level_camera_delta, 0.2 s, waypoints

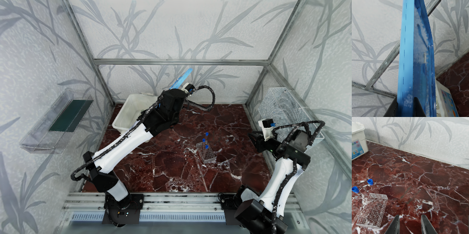R 373 590 386, -37 43 83, 91 -2 42, 25. L -24 435 508, -5 20 98, 60 79 -13, 16. Camera 884, 0 77 64, 100 0 0

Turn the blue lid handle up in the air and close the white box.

R489501494500495503501 L471513534506478523484
